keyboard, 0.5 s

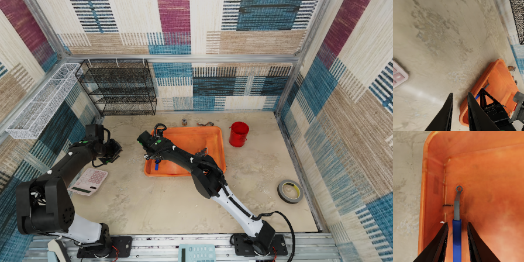R -214 837 528, -16 86 49, 98 18 1, 36. L -384 754 480, 10 86 50, 67 -43 61, 27. Camera 869, -1 78 63, 100 1 0

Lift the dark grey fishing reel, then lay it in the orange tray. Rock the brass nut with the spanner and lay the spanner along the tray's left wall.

R> d11 r36 s23 q1
